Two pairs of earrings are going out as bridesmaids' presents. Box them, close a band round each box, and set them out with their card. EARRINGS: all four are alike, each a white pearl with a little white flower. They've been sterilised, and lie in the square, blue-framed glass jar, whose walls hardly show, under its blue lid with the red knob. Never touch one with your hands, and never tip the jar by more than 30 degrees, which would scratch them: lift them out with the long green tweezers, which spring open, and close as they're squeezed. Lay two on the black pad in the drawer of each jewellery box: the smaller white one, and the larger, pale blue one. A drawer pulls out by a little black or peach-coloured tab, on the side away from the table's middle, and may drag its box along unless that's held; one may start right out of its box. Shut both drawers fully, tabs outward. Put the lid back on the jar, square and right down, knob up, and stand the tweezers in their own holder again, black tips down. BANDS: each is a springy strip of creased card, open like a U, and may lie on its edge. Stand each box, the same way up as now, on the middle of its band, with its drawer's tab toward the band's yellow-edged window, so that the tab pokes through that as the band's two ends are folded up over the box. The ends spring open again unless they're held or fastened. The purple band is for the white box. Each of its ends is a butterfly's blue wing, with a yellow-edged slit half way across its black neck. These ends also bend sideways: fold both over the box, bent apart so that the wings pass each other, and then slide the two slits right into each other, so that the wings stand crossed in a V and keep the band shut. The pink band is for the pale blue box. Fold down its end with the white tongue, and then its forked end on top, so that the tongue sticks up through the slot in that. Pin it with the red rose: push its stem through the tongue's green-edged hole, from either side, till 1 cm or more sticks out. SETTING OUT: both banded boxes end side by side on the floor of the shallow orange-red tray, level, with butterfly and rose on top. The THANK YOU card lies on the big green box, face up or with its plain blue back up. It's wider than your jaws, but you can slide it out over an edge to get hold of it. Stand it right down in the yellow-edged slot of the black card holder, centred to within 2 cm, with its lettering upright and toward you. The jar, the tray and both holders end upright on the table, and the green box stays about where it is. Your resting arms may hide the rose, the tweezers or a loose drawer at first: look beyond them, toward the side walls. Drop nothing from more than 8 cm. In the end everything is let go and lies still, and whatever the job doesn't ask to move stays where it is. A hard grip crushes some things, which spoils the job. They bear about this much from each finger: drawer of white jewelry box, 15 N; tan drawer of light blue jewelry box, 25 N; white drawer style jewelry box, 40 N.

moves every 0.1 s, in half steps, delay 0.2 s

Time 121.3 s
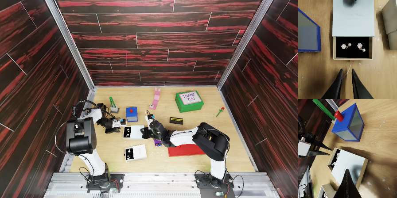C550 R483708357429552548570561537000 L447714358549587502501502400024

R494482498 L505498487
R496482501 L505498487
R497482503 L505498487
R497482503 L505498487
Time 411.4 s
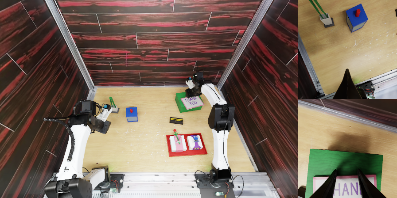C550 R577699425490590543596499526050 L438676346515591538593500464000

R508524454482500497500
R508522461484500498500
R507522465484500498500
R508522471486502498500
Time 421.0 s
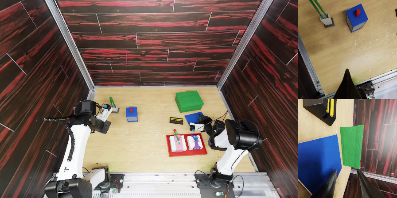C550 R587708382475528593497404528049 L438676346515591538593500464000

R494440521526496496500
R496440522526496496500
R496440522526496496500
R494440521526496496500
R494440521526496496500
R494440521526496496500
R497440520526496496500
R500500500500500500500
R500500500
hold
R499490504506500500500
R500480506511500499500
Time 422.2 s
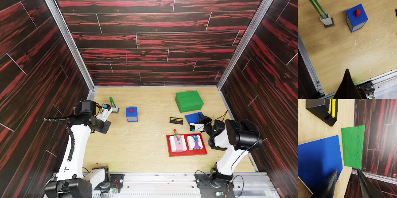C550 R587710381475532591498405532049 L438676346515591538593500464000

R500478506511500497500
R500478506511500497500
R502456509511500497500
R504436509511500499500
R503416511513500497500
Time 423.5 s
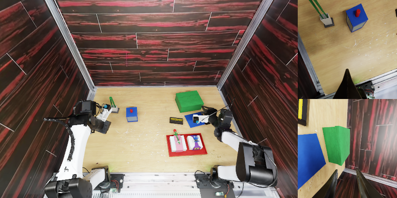C550 R589682384477541588493409541045 L438676346515591538593500464000

R499508473438502484500
R499504473442502485500
R501510473442504483500
R501514471441504482500
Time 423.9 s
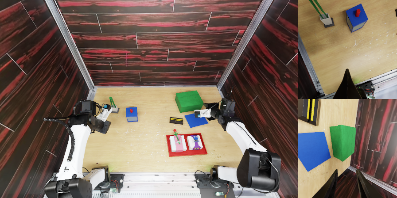C550 R589679382481563576488422562045 L438676346515591538593500464000

R503510474442502483500
R505504474445502481500
R503504472445502481500
R502504469445502481500
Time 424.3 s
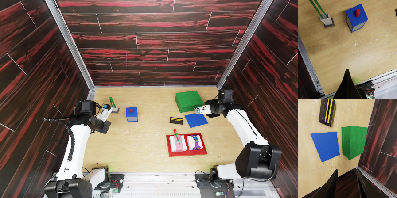C550 R589678379488584552484446583045 L438676346515591538593500464000

R502504469445502481500
R505506474460502487500
R503510480475502491500
R504510485487502495500
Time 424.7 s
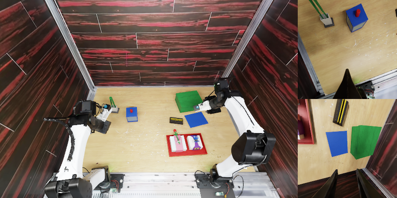C550 R589677376494595532481468593045 L438676346515591538593500464000

R500504500495502497500
R499500510
R498498516
R497498518
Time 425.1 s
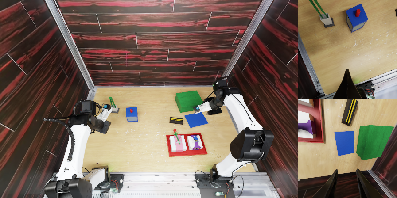C550 R589678373495596526481473594045 L438676346515591538593500464000

R497498520
R497498520
R497498520
R497498520
R497498520
R497498520
R497500518
R498500514
R501500511
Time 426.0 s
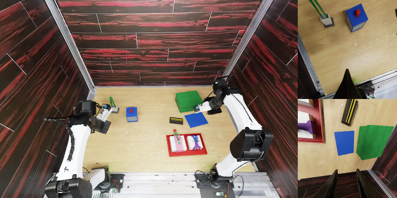C550 R589678374496596526481473594045 L438676346515591538593500464000

R502498509
R500498508
R500498508
R500498508
R500498508
R500498508
R500498508
R500498508
R500498508
R500498506
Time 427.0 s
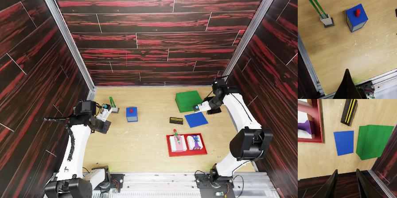C550 R589678375496596527481473594045 L438676346515591538593500464000

hold
hold
hold
hold
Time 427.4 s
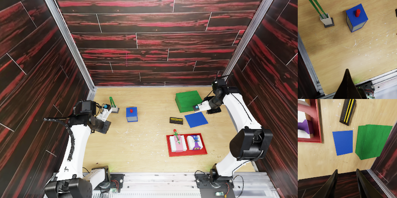C550 R589678375496596527481472594045 L438676346515591538593500464000

R500520500
R503564497496500501500
R504608486491500502500
R503612480489500501500
R503568490
R503524505
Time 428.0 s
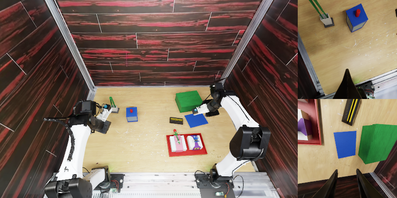C550 R589691372496598522481478596045 L438676346515591538593500464000

R503506505
R503508497
R503510490
R501508490
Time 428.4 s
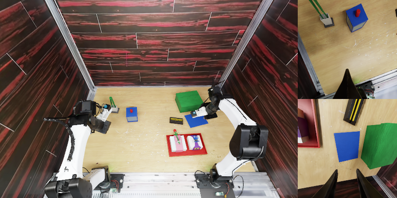C550 R589692374496597525481475595045 L438676346515591538593500464000

R501508490
R501506490
R501506490
R501506490
R501506488
R499506489
R499506489
R501506490
R501506488
R501506488
R501506488
R501506490
R499506489
R499506489
R499506489
R500504492
R500502492
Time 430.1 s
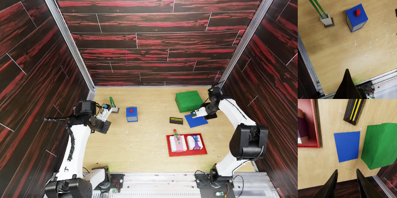C550 R589693374496597524481475595045 L438676346515591538593500464000

R500502494
R498502493
R498502493
R500502494
R500502492
R500502492
R500502494
R500502494
R500502494
R498502493
R498502493
R498502493
R500502494
R500502494
R500500494
R499500496
R499500496
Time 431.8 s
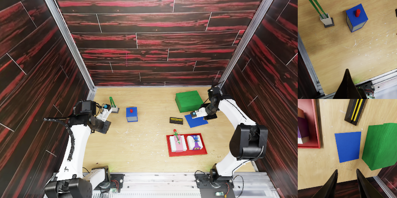C550 R589694374496597524481476595045 L438676346515591538593500464000

R499498496
R499498496
R499498496
R494526498502502507500
R489552501506506510500
R490582499504508509505
R495590505504510507505
R502576515508508502500
R508568519507508498500
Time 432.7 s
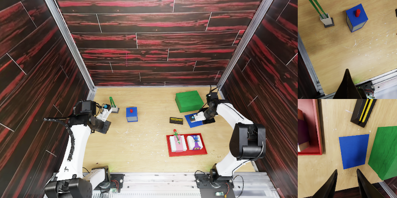C550 R588705370494597522483478596049 L438676346515591538593500464000

R507556520507506498500
R507552520507506498500
R506542518505504497500
R505536514
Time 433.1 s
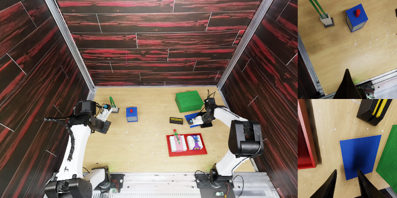C550 R588715371494597523485476596049 L438676346515591538593500464000

R505528512
R504526509
R504524507
R504524507
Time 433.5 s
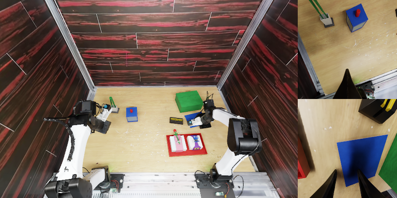C550 R588718372494597524485475596049 L438676346515591538593500464000

R505516505502500499500
R505508503503498497500
R503508503
R503508503
R503508503
R505508503
R504508501
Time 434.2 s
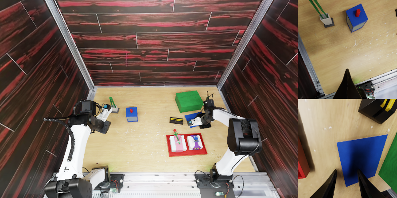C550 R588718372494597525485475596049 L438676346515591538593500464000

R503508503
R503508503
R506508502
R506508502
R503508503
R503508503
R503508503
R504508501
R504524507
R505538512
R504532526
R504526538505500497500
R504528534501502498500
R500500500500500500500
R500500500
R501502490
